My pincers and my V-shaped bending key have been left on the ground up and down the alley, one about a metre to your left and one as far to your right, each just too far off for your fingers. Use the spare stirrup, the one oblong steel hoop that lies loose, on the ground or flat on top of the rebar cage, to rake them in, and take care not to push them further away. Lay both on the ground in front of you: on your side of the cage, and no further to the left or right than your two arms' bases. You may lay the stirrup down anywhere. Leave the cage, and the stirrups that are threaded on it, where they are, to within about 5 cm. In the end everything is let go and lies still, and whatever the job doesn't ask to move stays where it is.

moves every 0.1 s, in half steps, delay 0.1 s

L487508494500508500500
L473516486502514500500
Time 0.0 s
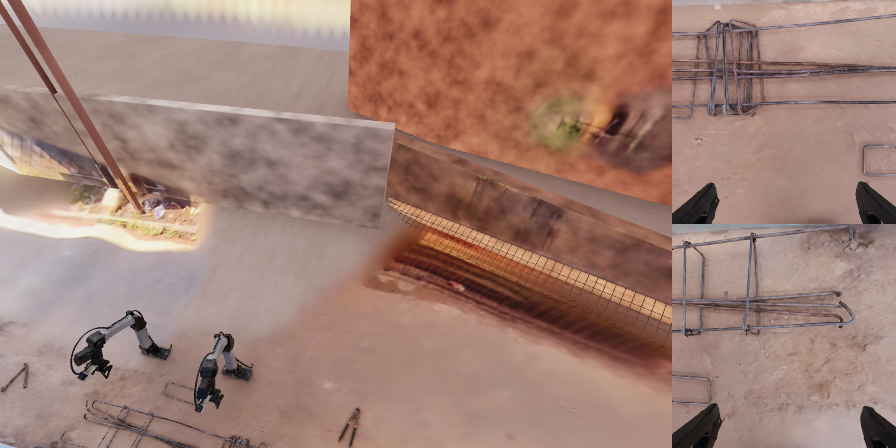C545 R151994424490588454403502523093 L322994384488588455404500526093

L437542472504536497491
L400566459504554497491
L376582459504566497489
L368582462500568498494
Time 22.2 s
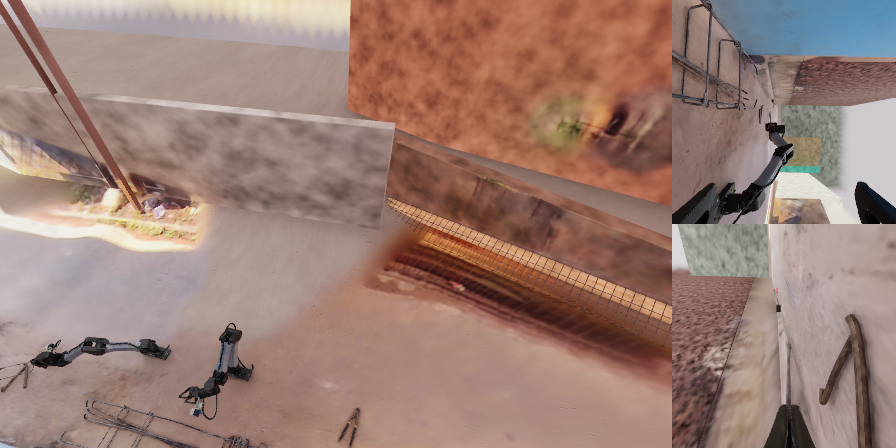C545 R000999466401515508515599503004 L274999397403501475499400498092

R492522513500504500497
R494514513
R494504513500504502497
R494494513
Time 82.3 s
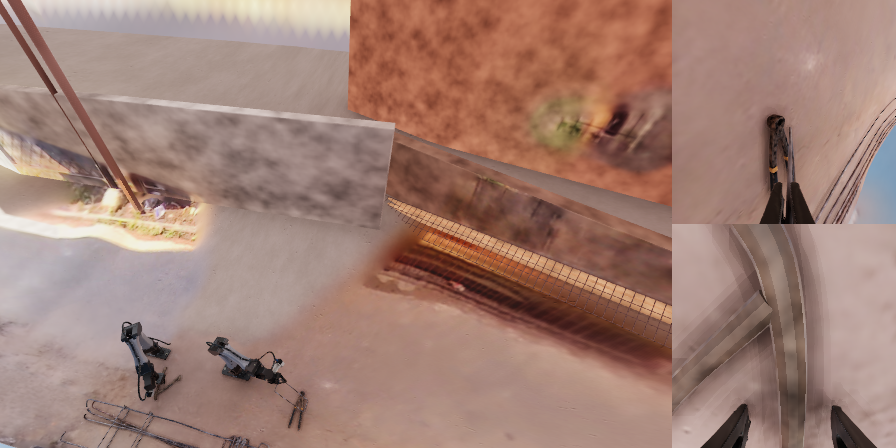C545 R202999440500600500400499506055 L419999429576564496561426470007

R498498511 L504480497497502494494
R498490511 L506460497496502490494
R496460515505500503500 L515406494490502475494
R495432517505500503500 L523350490482502460494
R501392496496500499500 L538300482475502445494
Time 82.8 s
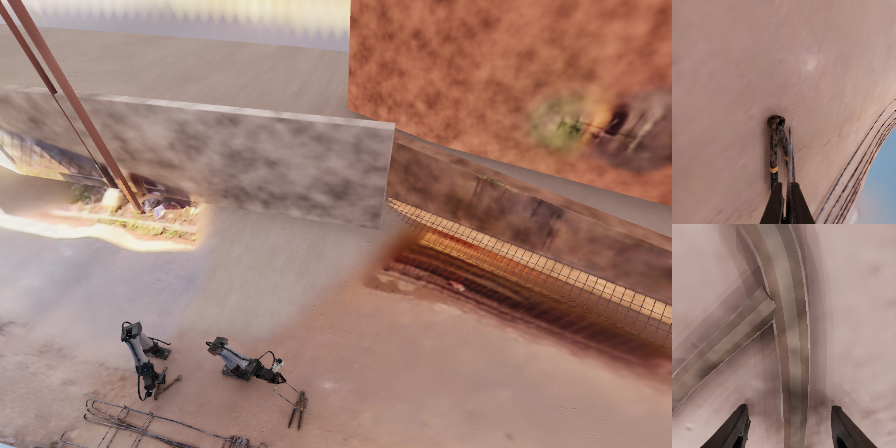C545 R203999441500600501400500505055 L418999430576565497561427470007

R506368475487500494500 L558258471469502432494
R493358455479504493500 L602288453467502432494
R475360443474506492500 L633340444470502440494
R438368439473508496500 L654420439474502453494
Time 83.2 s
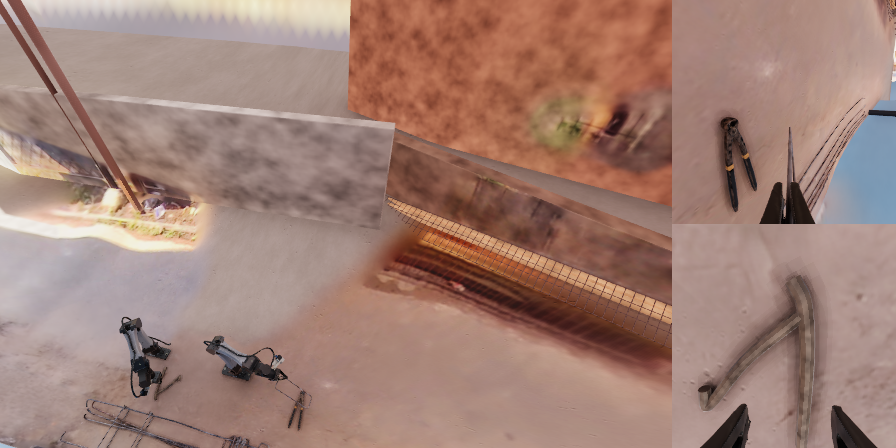C545 R205999433505599490400506506055 L425999427585552494550417475007

R415374437471510498500 L660470438476502463494
R392386446472508504500 L654482439476504463494
R379396454473508510500 L654470435473504460494
R366408473476508514500 L659446428472506454494
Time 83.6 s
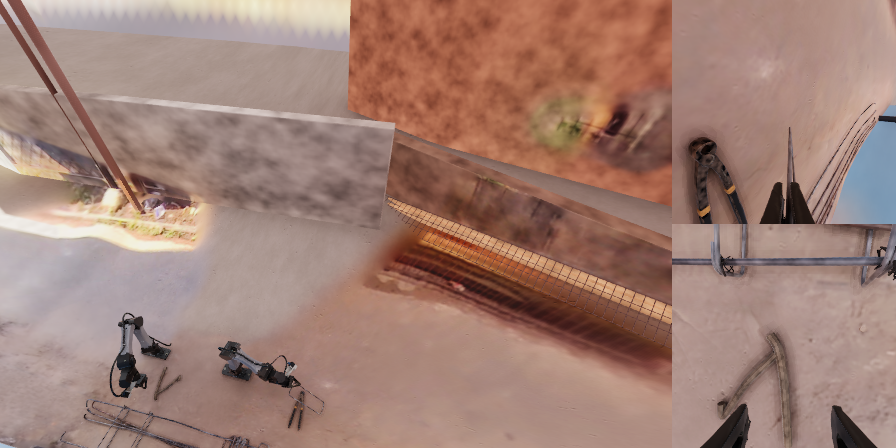C545 R192999421505596474401509514055 L444999422582557497554420475007

R359414482477508518500 L664430423472506452494
R374428496483506519500 L668418421472506450494
R393438503485502521500 L668416421472506450494
R426454508490498516500 L658434426472506452494
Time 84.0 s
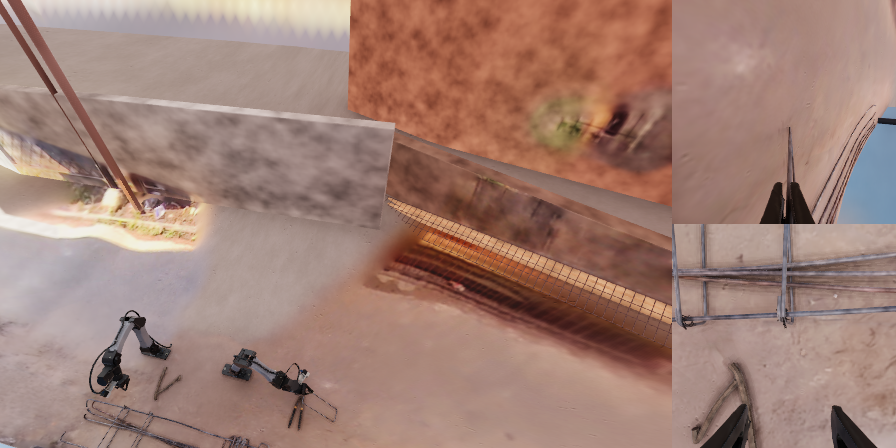C545 R170999416496593464403505524055 L465999414584554496552418477007

R449462510492496513500 L649454430475506455494
R471468509493496509500 L616466443478506461494
R487470506493496507500 L588474456481506467494
R495472505495498505500 L559480466483506472494
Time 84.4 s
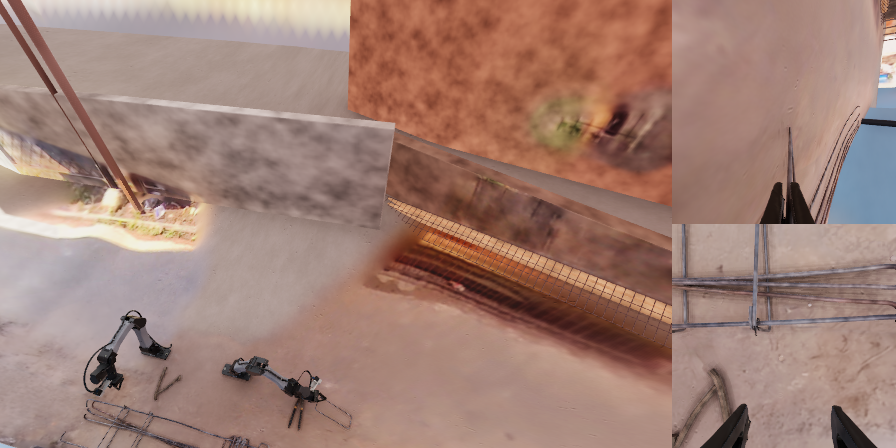C545 R162999416492593463403501523055 L483999406589546495544412481007

R495472505495500505500 L546488470486508478494
R495472505495500505500 L539492476487508482494
R495472505495500505500 L531496477490508485494
R495476505494500503500 L523494480492508489494
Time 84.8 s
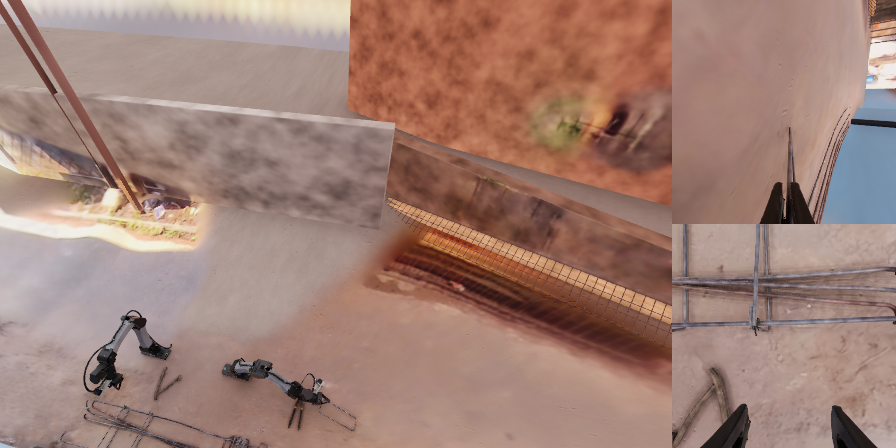C545 R162999416492592462402500522055 L489999404591541494539409484007

R497484505 L520494483493508491494
R497494505 L514492484495508493494
L512490484495508493494
L512488486495508493494
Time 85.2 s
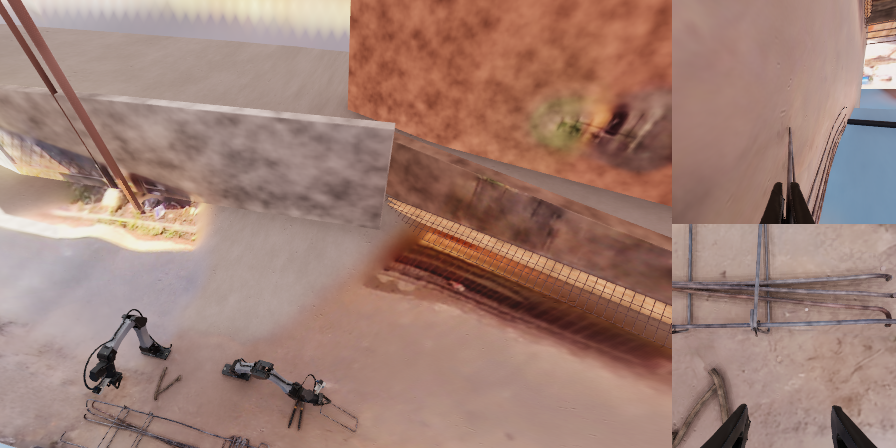C545 R162999417491591460402500522055 L490999404592539493538409484007

L512488486495508495494
L512488486495508495494
L512488486495508495494
L508488487495508495494
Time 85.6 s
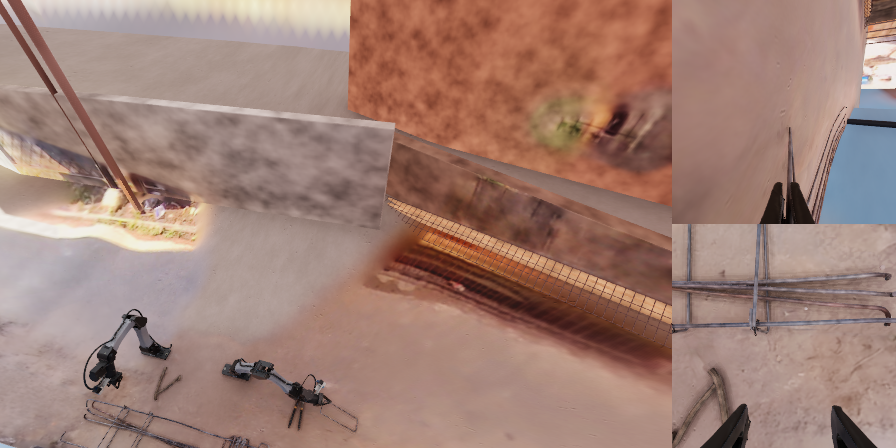C545 R161999417491591460402500522055 L490999404592539493537408485007

L506488489495506495494
L504488489497504494494
L502486489497504494494
L503486491497502494494
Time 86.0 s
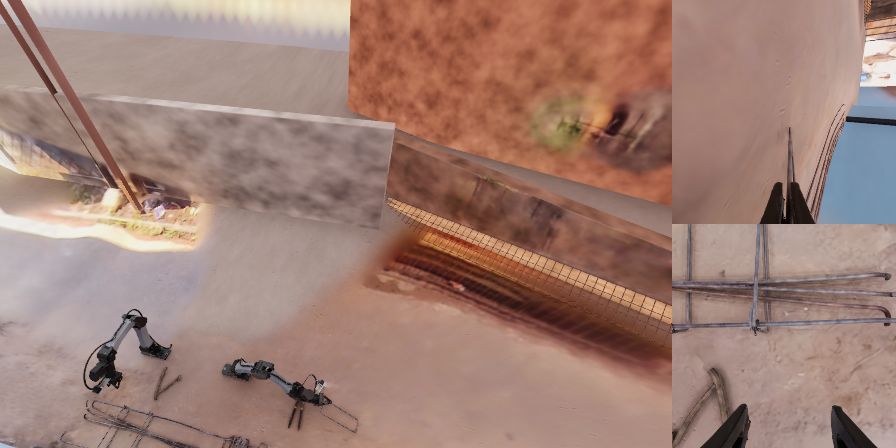C545 R161999417491591460402500522055 L491999403592538491537408485007

L503486495
L504486497
L504486499
L504486499
L504486499
L504488499
L504486499
L504488499
L504488499
L504488499
L502488500
L502488502
L502488500
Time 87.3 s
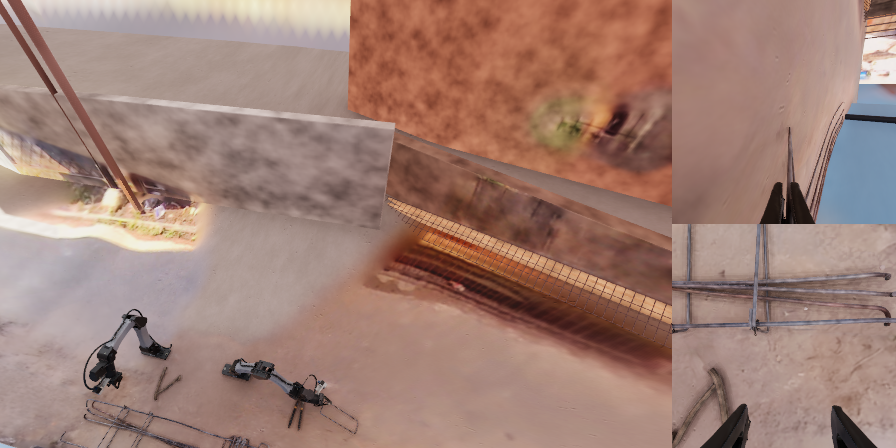C545 R161999417491591460402500522055 L491999403592538490536408485007

L502490502
L502492500
L500494502500500500540
L500494500500500500540
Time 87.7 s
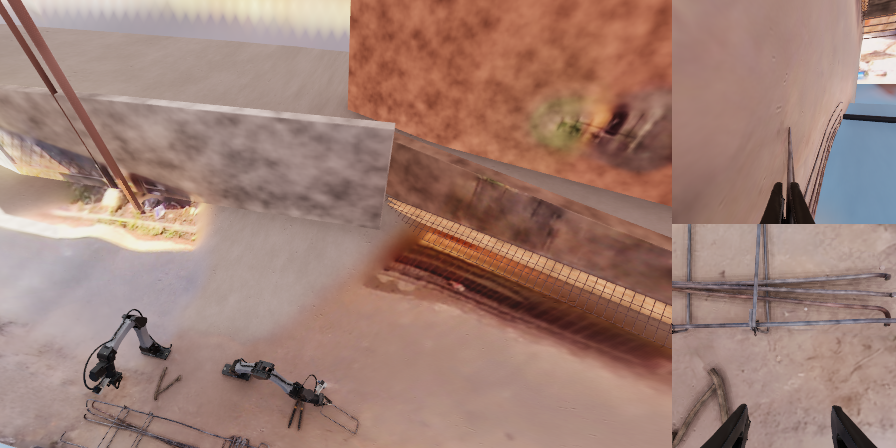C545 R161999417491591460402500522055 L491999403592537490535407486013

L500496500500500500540
L498498500500500502540
L498498502500500502540
L498500502500500502523
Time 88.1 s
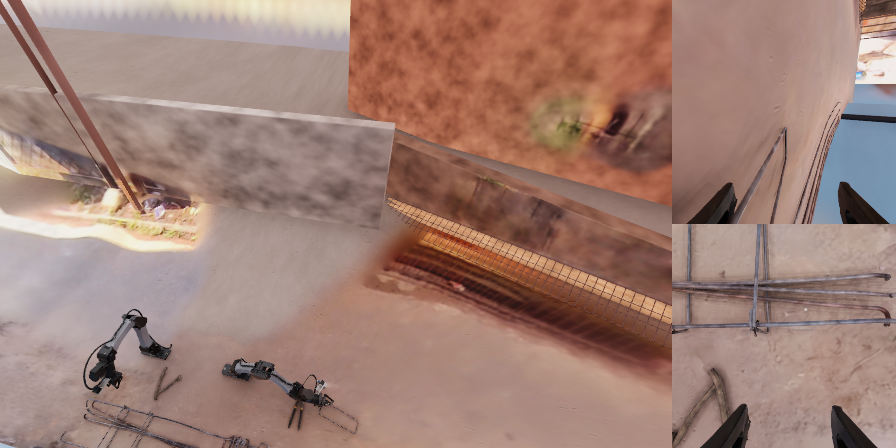C545 R161999417491591460402500522055 L491999402593536489534407486078

L498500500500500502506
hold
hold
hold
hold
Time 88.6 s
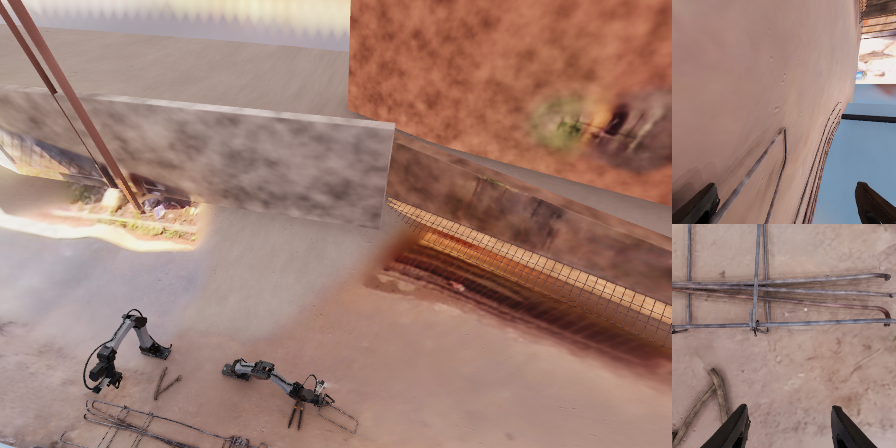C545 R161999417491591460402500522055 L491999402593536490535407486092

L490498502501500506500
L482498501502500510500
L464494504501500518500
L448484506500500526500
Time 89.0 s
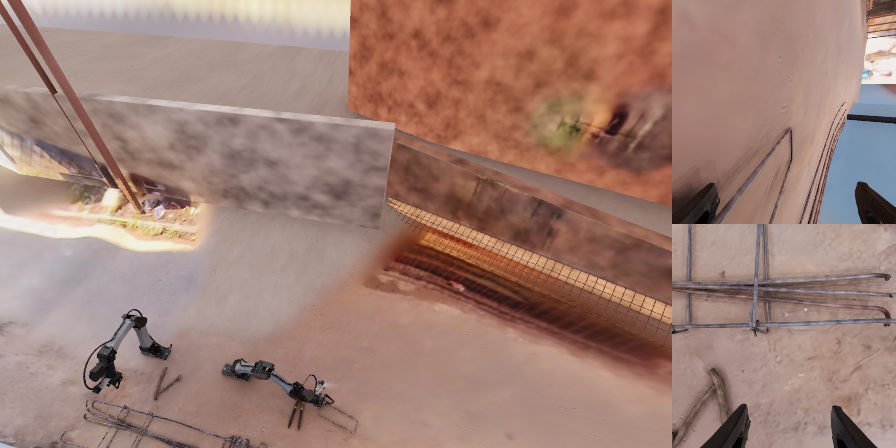C545 R161999417491591460402500522055 L490999403591540490538409485092

L440486507501500532500
L438494506502500536500
L442502503504500536500
L445510501504500538500
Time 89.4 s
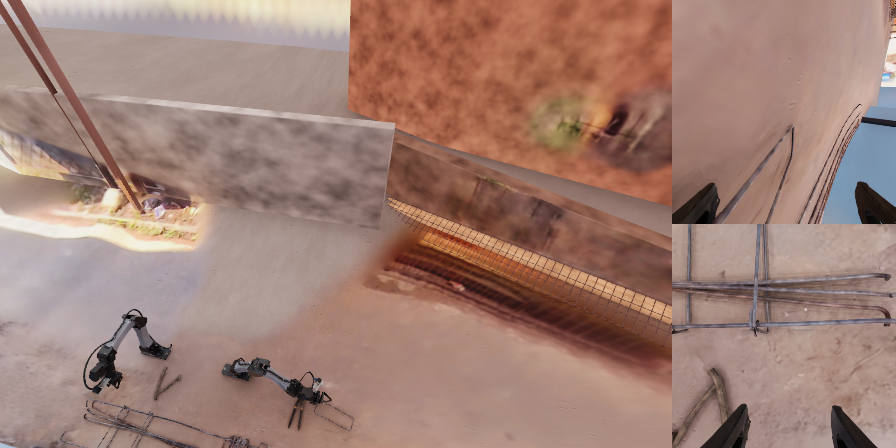C545 R161999417491591460402500522055 L484999405586551491549414484092

L453496499504500536500
L463470498501500530500
L465448497500500524500
L463438498500500522500
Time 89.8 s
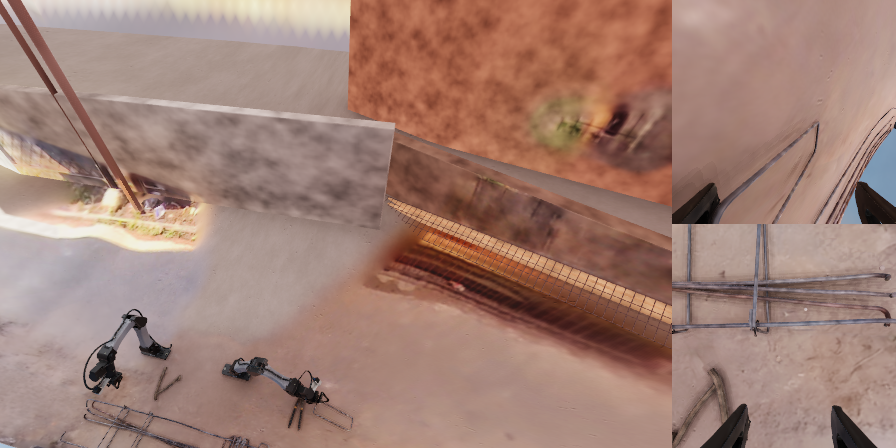C545 R161999417491591460402500522055 L479999405576565493563424483092

L455450499500502526500
L447466500503502530500
L432498503506504540500
L416524505509506545500
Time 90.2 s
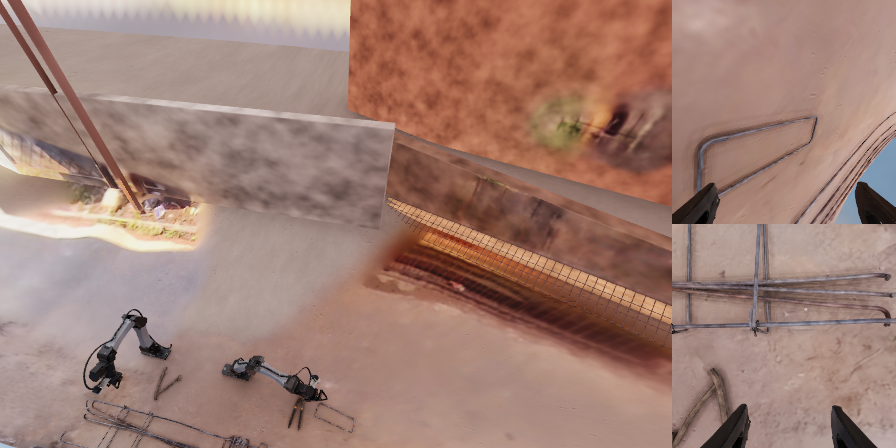C545 R161999417491591460402500522055 L476999405570571493569430483092

L404538505510508551500
L398540506510508553500
L393530503510508553500
L389526499510508553500
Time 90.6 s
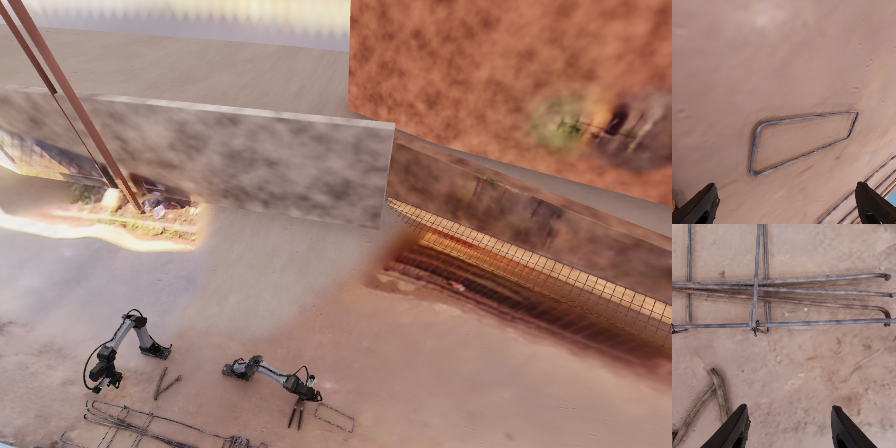C545 R161999417491591460402500522055 L466999406554584494581446477092

L378530495511510555500
L369536492511512559500
L373538490509514557500
L378538487507514556500
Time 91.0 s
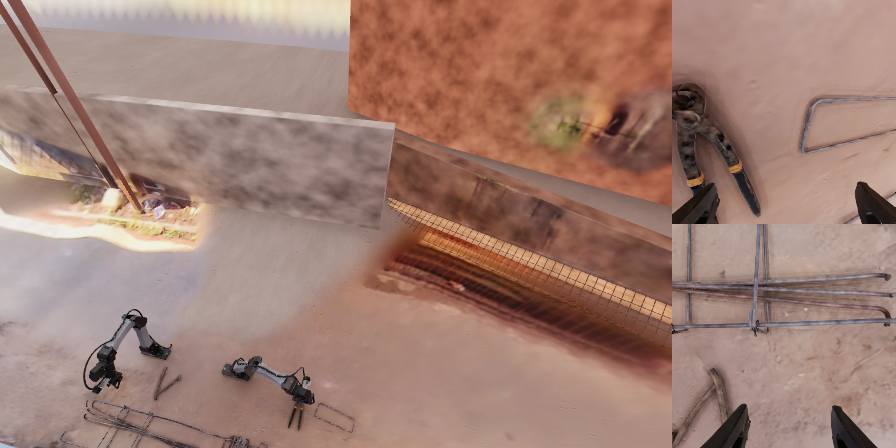C545 R161999417491591460402500522055 L452999404534594495589466471092

L401538489505510546500
L420538491506508538500
L443534497505506530500
L458532503506504523500
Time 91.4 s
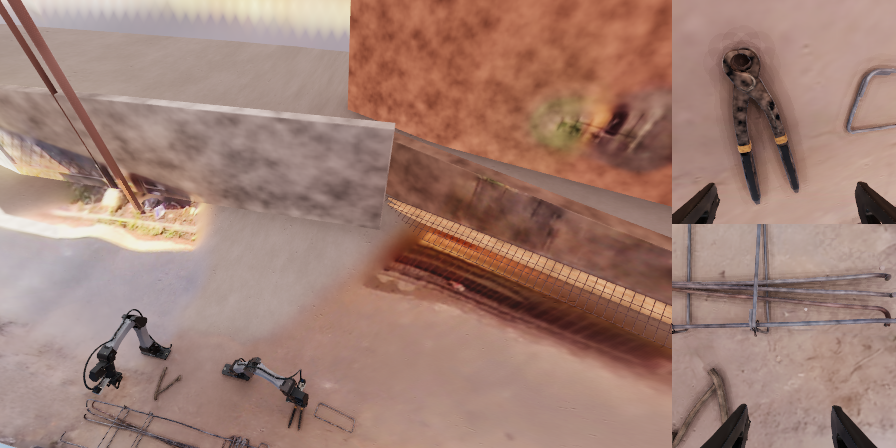C545 R161999417491591460402500522055 L442999401520598494592479466092

L468530505505502519500
L471532507507502517500
L473534508507502517500
L475534508506502515500
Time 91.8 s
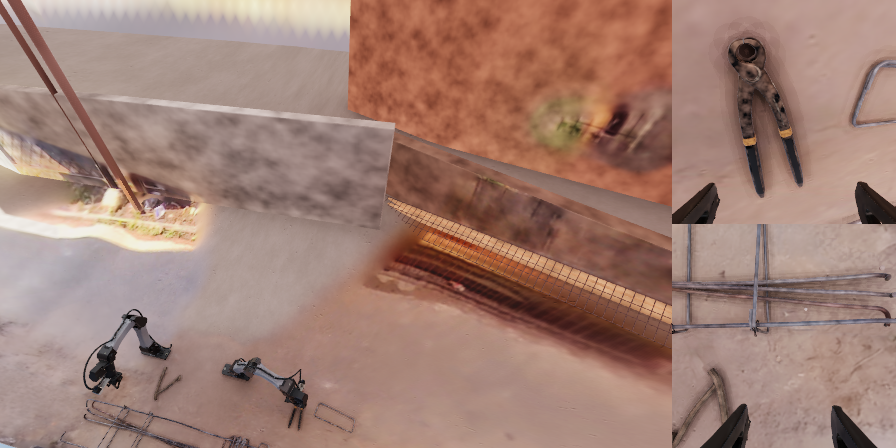C545 R161999417491591460402500522055 L440999400517598493592481466092

L477530508506502515500
L483524505506502511500
L488514504503502506500
L496502501
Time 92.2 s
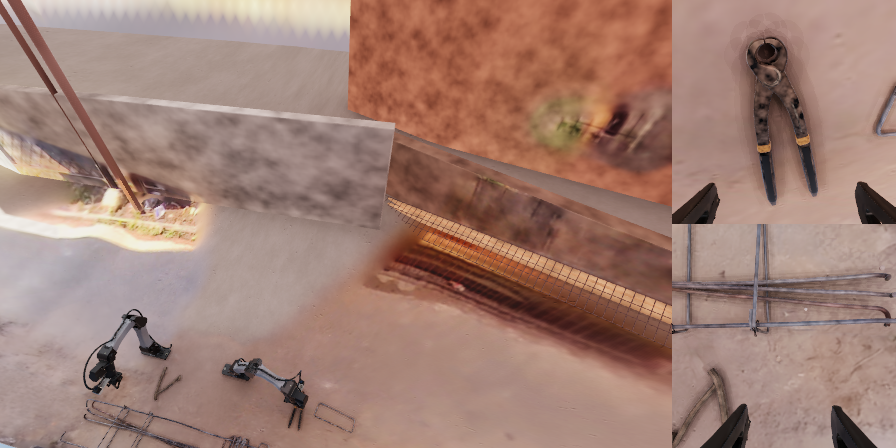C545 R161999417491591460402500522055 L438999401511599496593488465092

hold
hold
hold
L500504500500496500500
L504508499500490498500
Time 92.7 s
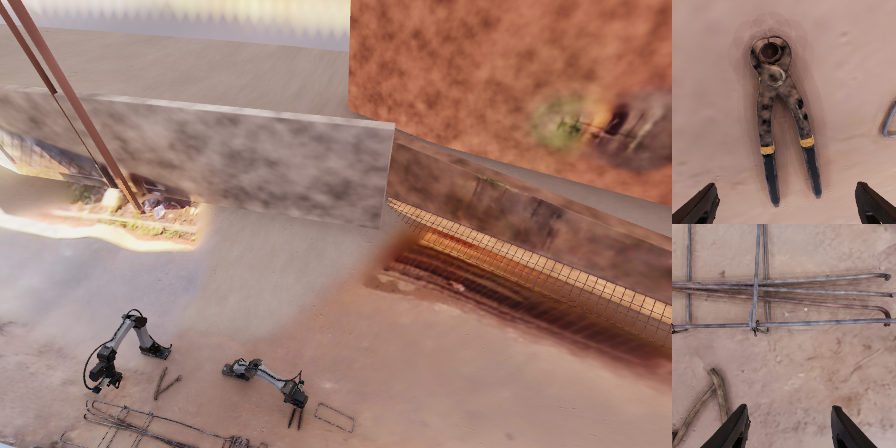C545 R161999417491591460402500522055 L437999401510599496593489464092

L506508499500488498500
L508514501500486498500
L508516501500484498500
L509520503500484500500
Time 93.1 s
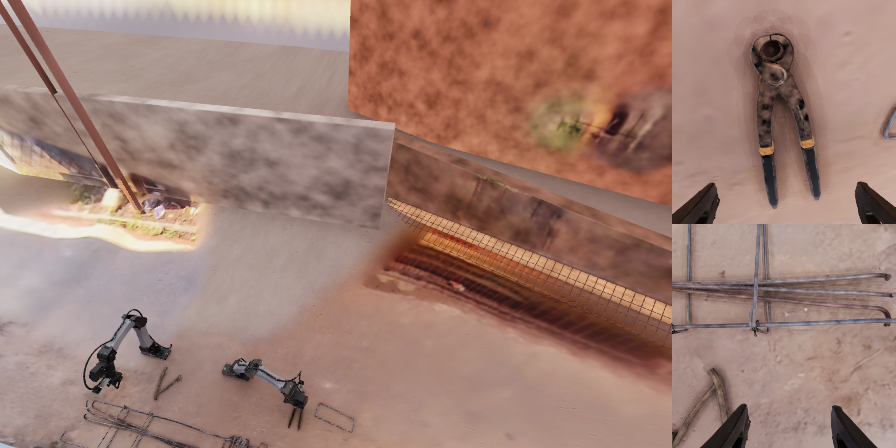C545 R161999417491591460402500522055 L437999401511599496594488467092

L509524503502484500500
L509526503502484500500
L509528505502484500500
L509530505502486500500
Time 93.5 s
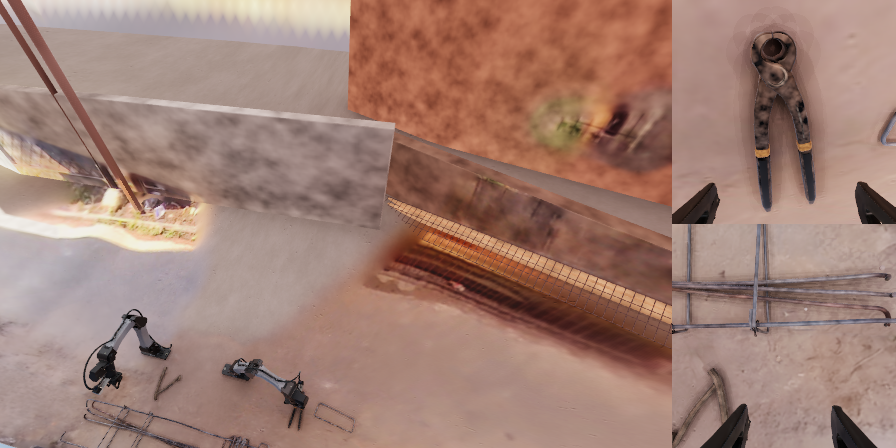C545 R161999417491591460402500522055 L438999401511599495595488471092

L509532505504486501500
L509530505504488499500
L509532507504488499500
L509528507504490499500
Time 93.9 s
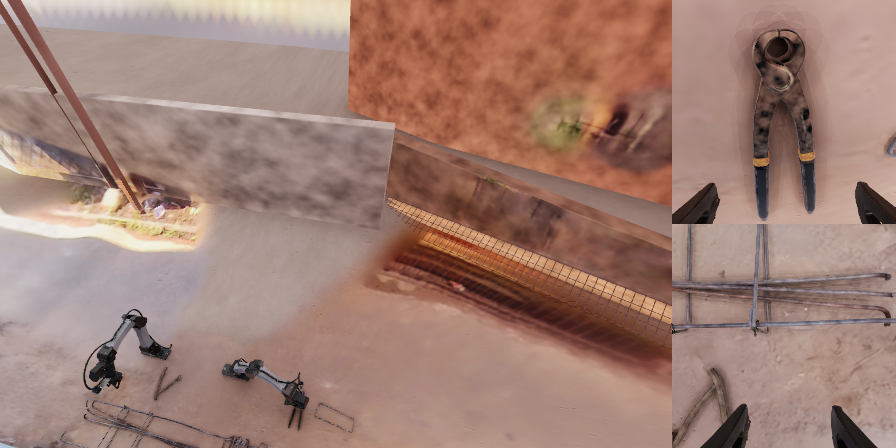C545 R161999417491591460402500522055 L438999401511599496596489475092

L509526507504490499500
L507530507504492499500
L507532507504492499500
L507530507504492499500
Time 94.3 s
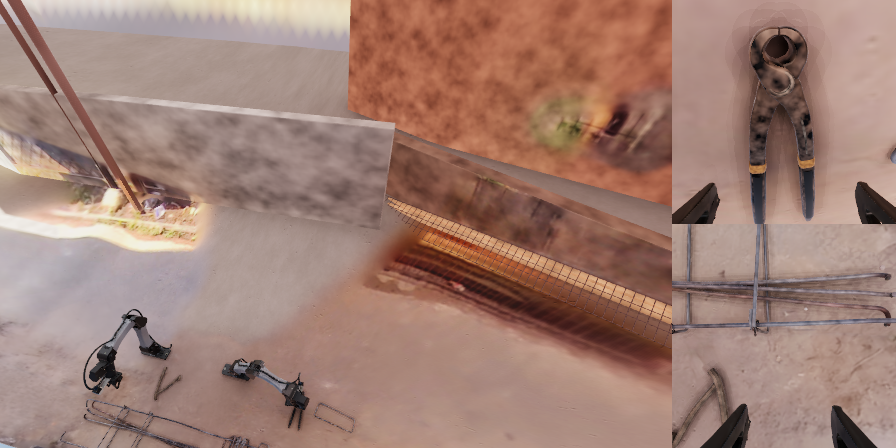C545 R161999417491591460402500522055 L439999401511599496596488476092

L507530507504492499500
L507532507504494499500
L505530507504494499500
L505532507504494499500
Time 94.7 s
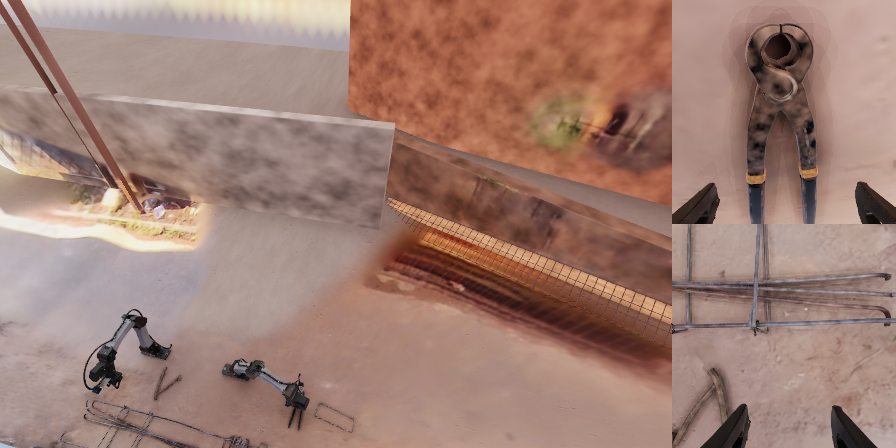C545 R161999417491591460402500522055 L439999400511599496597488477092

L503532508504494499500
L505530507504494499500
L505532507504494499500
L507532507504494499500
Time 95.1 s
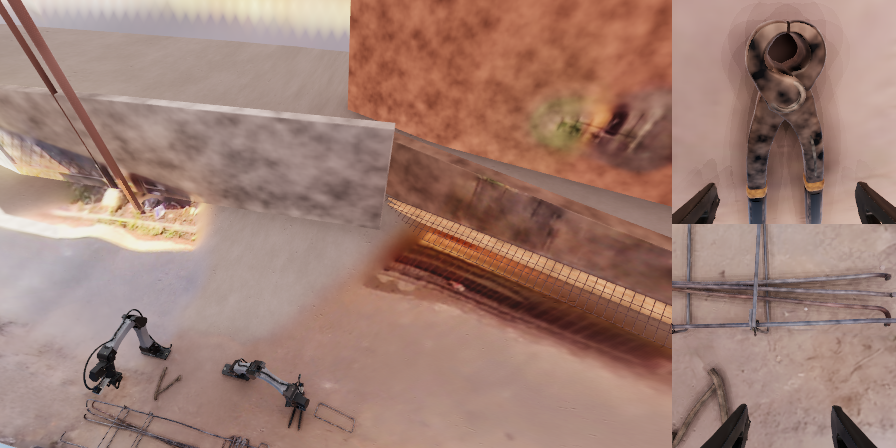C545 R161999417491591460402500522055 L439999400511599496597488477092

L505532507504494499500
L505532507504494499500
L503532508504494499500
L503530508504494499500
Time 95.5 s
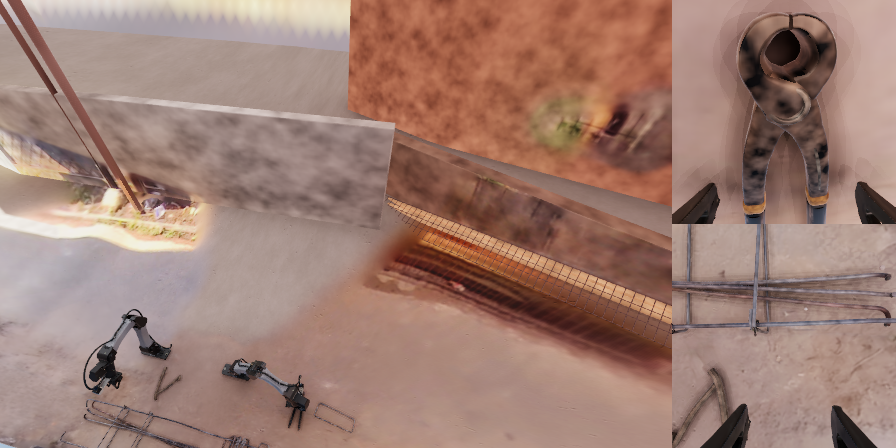C545 R161999417491591460402500522055 L439999400511599496597488477092

L505532507504494499500
L500500500500500500500
L500500500
L500500500
L502498500
L502496500
L502498500500500498460
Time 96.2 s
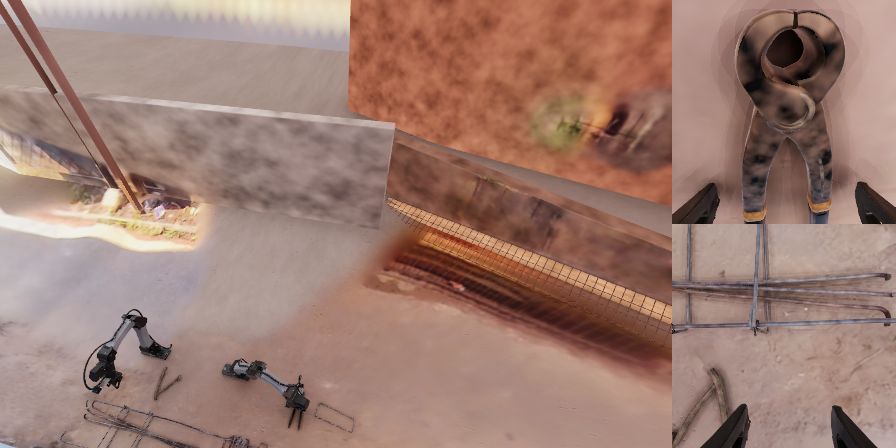C545 R161999417491591460402500522055 L439999400511599495597488477092

L502498500500500498460
L502498500500500498460
L502498500500500500460
L502496500500498500460
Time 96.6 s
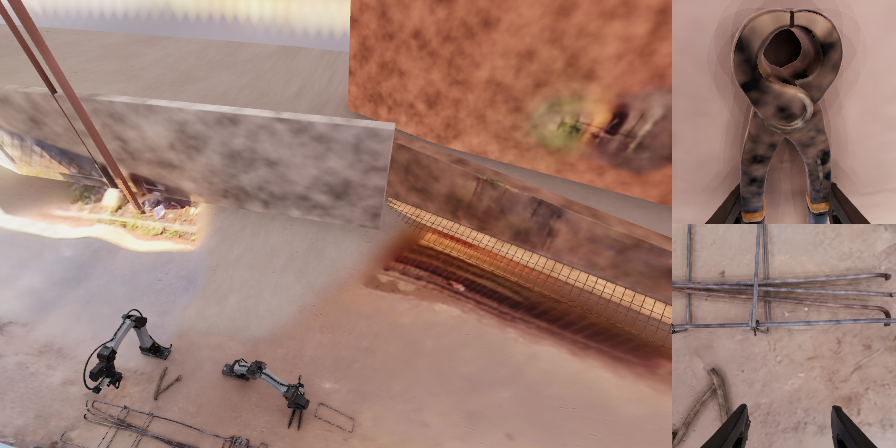C545 R161999417491591460402500522055 L439999400512599495597488477054

L502496500500500500460
L502498500500500500460
hold
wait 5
L502498500
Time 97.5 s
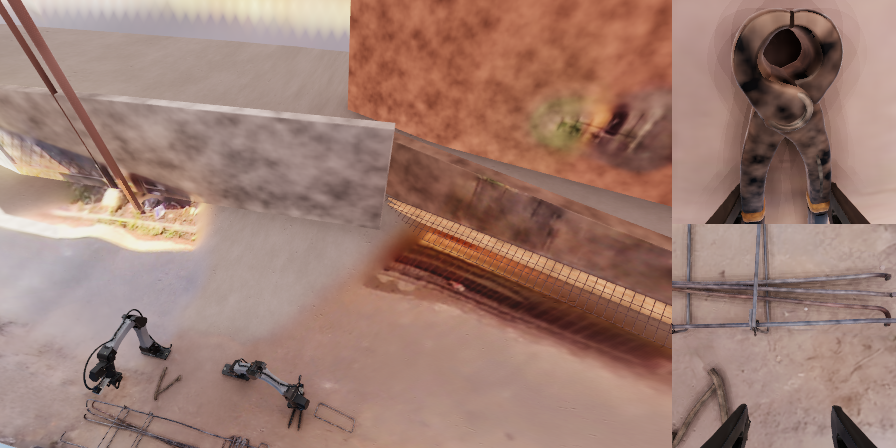C545 R161999417491591460402500522055 L439999400511599495597488477054

L504498499
L504498499
L504498499
L504498499
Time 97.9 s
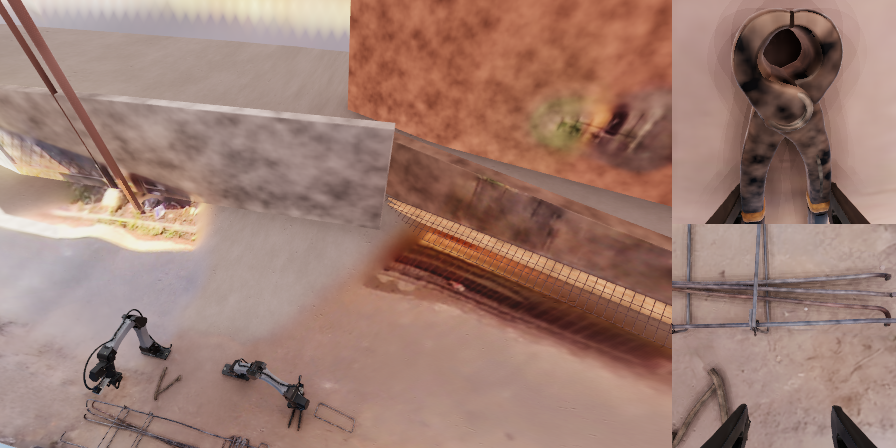C545 R161999417491591460402500522055 L439999400511599496597488477054

L504498499
hold
L504498499
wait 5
L498486502
L492474503
L479440509
L466406518
L443364509497504494490
L429328497492508485490
L393338478492518485490
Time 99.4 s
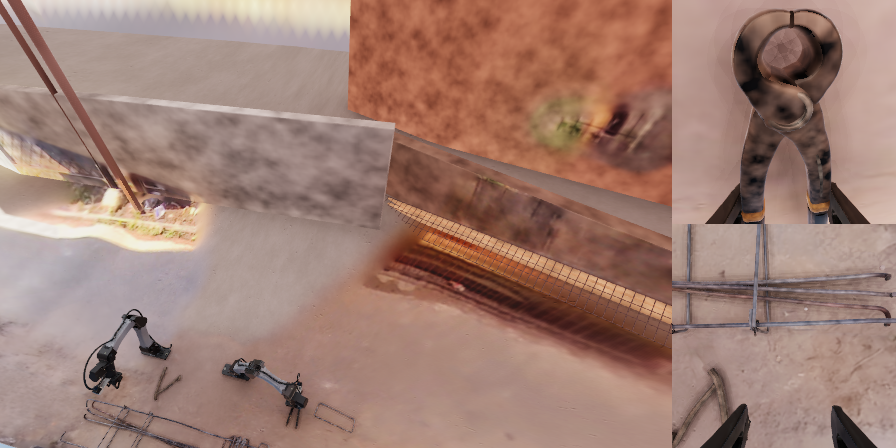C545 R161999417491591460402500522055 L435999402510599496597489476054

L363368463494524491490
L338420461500532500490
L329456466503534506490
L329476481505534507490
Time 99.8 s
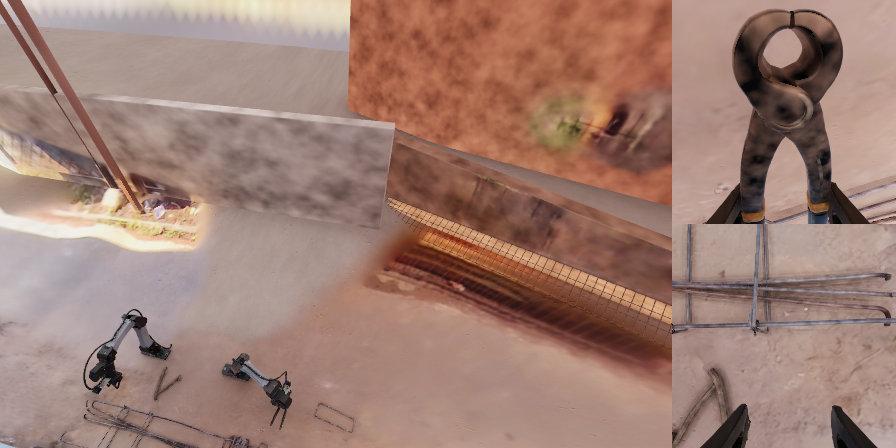C545 R161999417491591460402500522055 L415999395514599491591484463054

L332478488505534505490
L334472490500538500490
L335470492498542498490
L336474500498544498490
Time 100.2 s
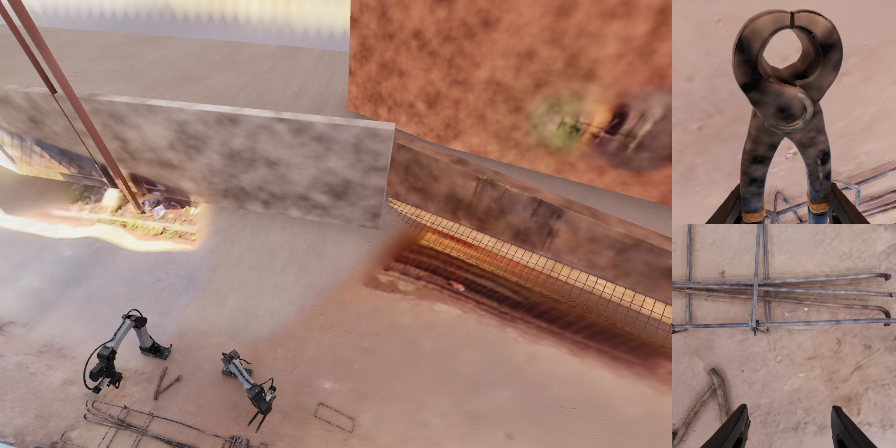C545 R161999417491591460402500522055 L387999390508599493581489442054

L339478505498546498490
L338488516498550498490
L338494524498554498490
L339500532498558500490
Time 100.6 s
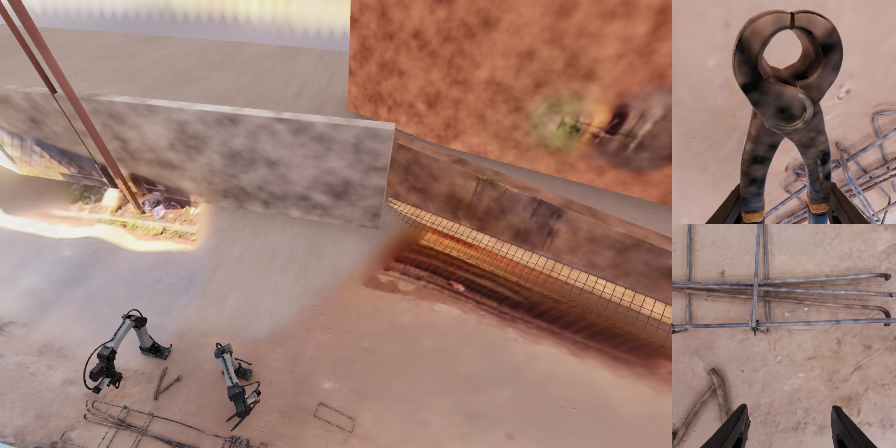C545 R161999417491591460402500522055 L360999389506599489560487421054

L342502535500560500490
L344508535500564500490
L345510533502568500490
L349516532504570499490
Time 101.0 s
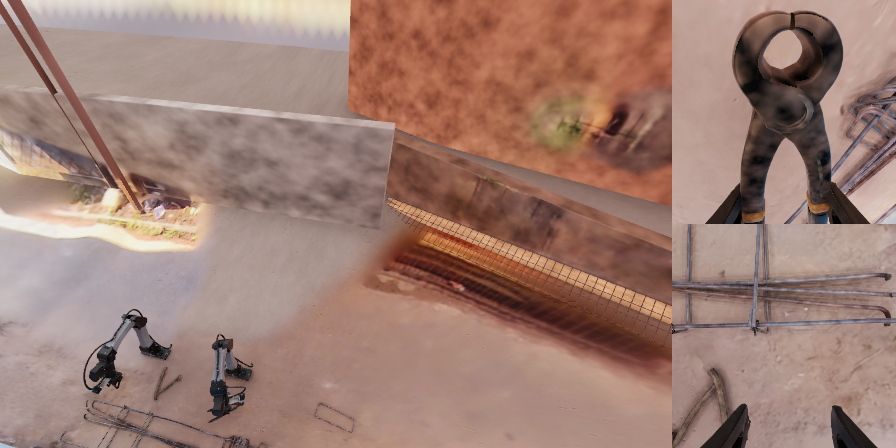C545 R161999417491591460402500522055 L332999392502599487526487404054

L351520530502568500490
L354526537502568500490
L355534543502566500490
L363542554500566500490
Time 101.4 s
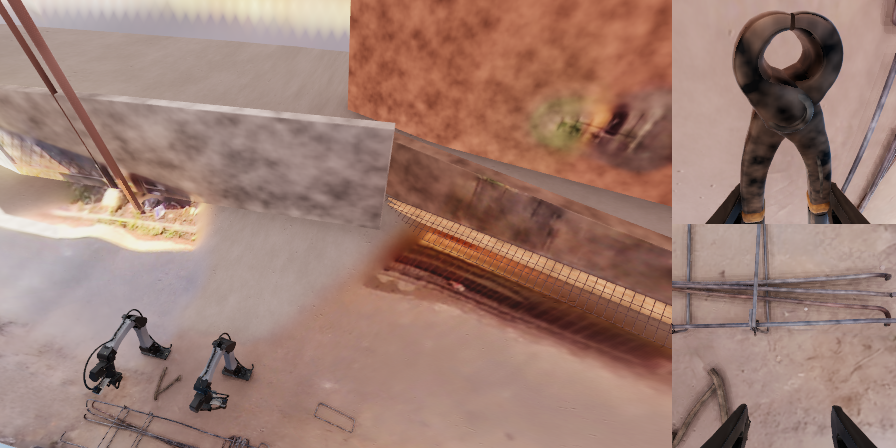C545 R161999417491591460402500522055 L306999397497599489484489402054

L368548561498564502490
L395570577498558502490
L415592586500552500490
L449606575500538500490
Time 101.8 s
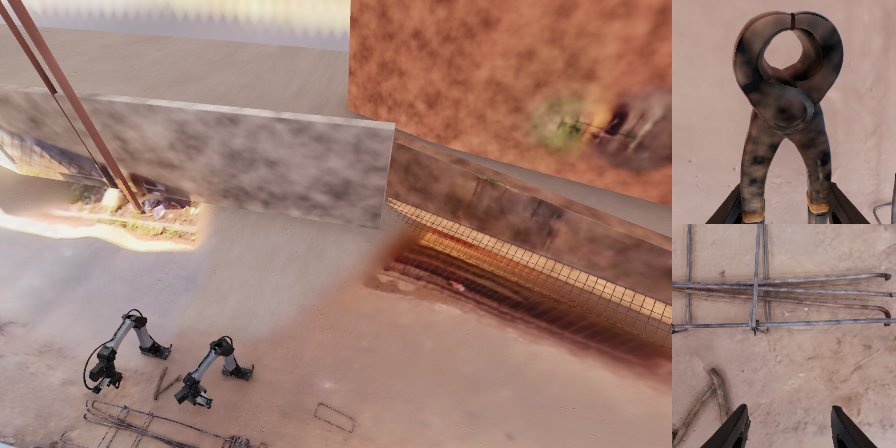C545 R161999417491591460402500522055 L284999408493599491449488415054

L471606557498528502490
L483588523495512507490
L486570502493504509490
L487554492493500509490
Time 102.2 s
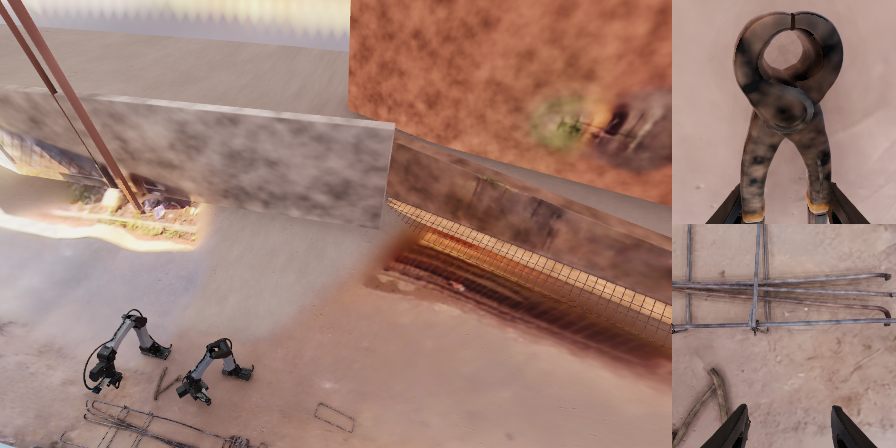C545 R161999417491591460402500522055 L281999418495600494436493424054

L487544494495500509490
L494534499497500507490
L498526502
L503520506
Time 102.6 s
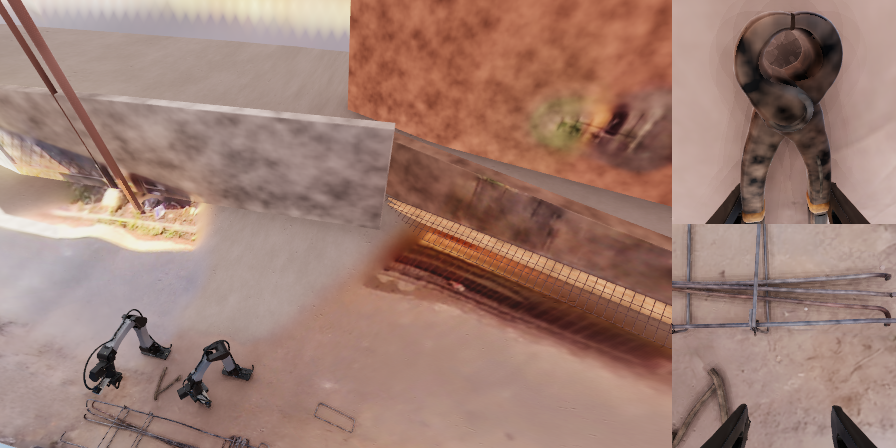C545 R161999417491591460402500522055 L278999416491599492436489424054

L509518507
L511516508
L513516508
L513516508
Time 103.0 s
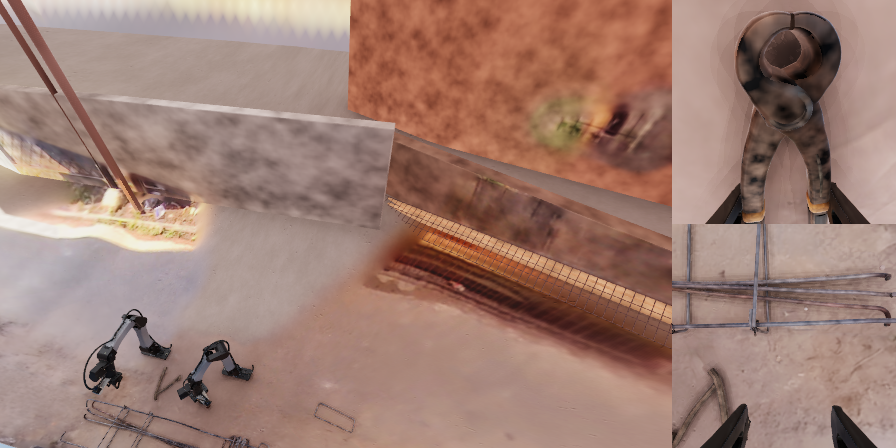C545 R161999417491591460402500522055 L277999416490599492436487424054

L514516510
L513514508
L513510508
L511506506
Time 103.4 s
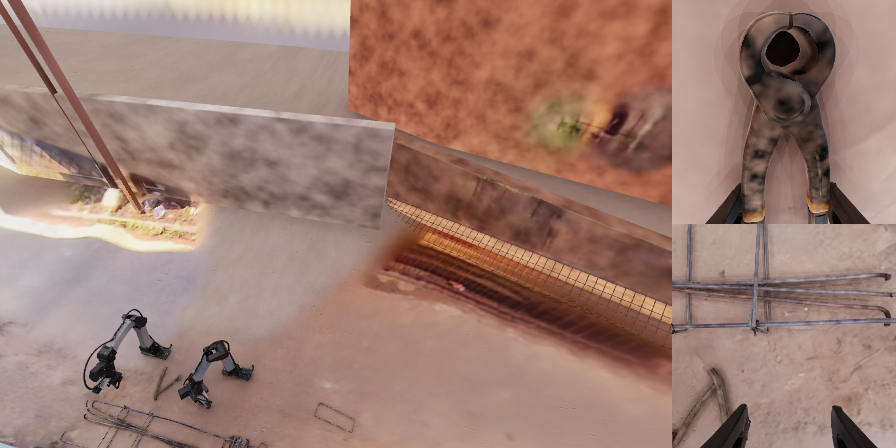C545 R161999417491591460402500522055 L277999416488599491436486424054

L513506506
L511506506501500494540
L511506506501500494540
L513506508501500494534
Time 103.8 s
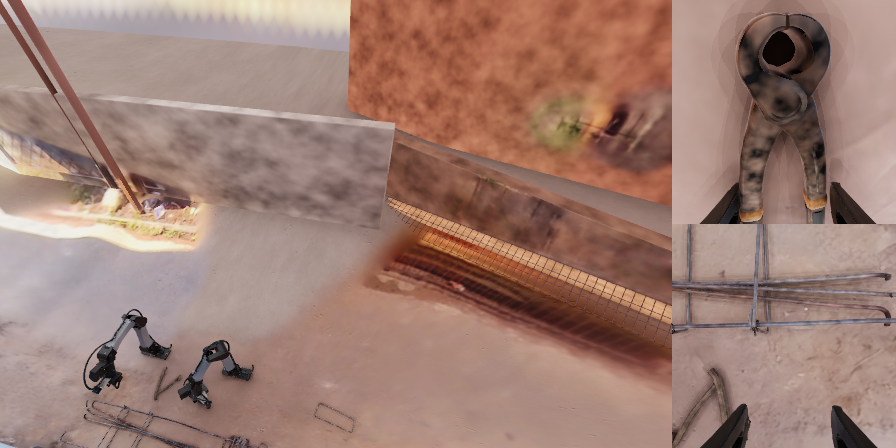C545 R161999417491591460402500522055 L276999415487599489437483424074

L528514522508500489500
L528516524508500489500
L528516524510500488500
L528516524510500488500
L528506522510500488500
L525496520510500488500
L521464519510500488500
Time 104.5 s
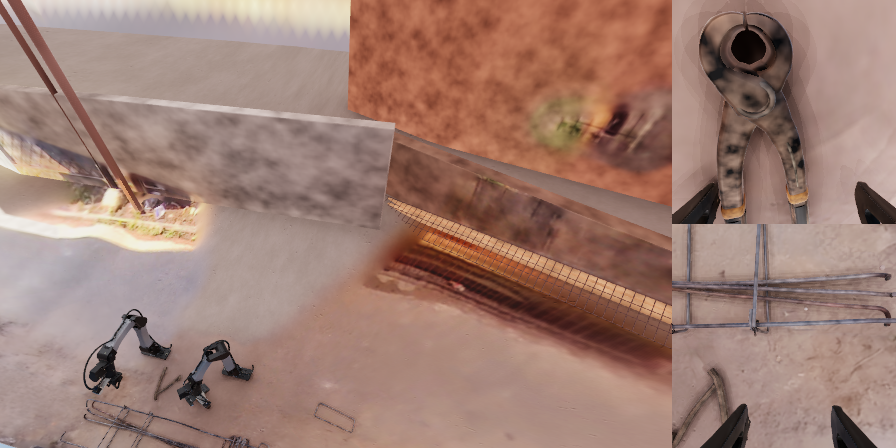C545 R161999417491591460402500522055 L275999414486598488437482425092

L514434514509500491500
L498400502
L491380497
L503392504
